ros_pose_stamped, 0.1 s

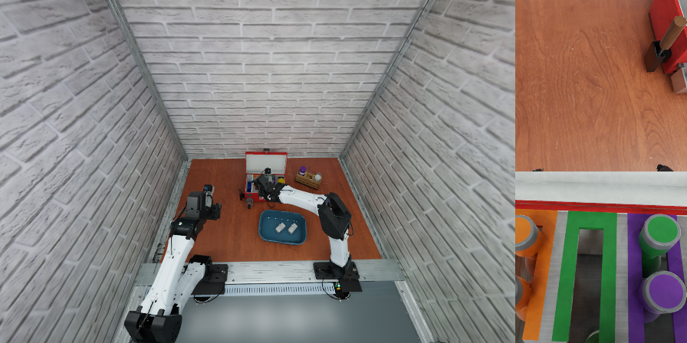R 401 3 117, 70 -1 -71, -1 -100 0, 23. L 248 268 201, 70 -9 -71, -14 -99 0, 60. Camera -124 69 906, 63 -1 -77, -2 -100 0
right_pose: {position: {x: 0.4013, y: 0.0034, z: 0.1170}, orientation: {x: 0.925, y: -0.004, z: 0.380, w: 0.002}}
right_gripper: {position: 0.0228}
left_pose: {position: {x: 0.2477, y: 0.2681, z: 0.2007}, orientation: {x: 0.923, y: -0.064, z: 0.378, w: 0.023}}
left_gripper: {position: 0.0600}

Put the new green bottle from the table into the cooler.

right_pose: {position: {x: 0.4041, y: 0.0161, z: 0.1261}, orientation: {x: 0.919, y: -0.016, z: 0.393, w: 0.007}}
right_gripper: {position: 0.0000}
left_pose: {position: {x: 0.2477, y: 0.2680, z: 0.2007}, orientation: {x: 0.923, y: -0.063, z: 0.378, w: 0.024}}
left_gripper: {position: 0.0604}
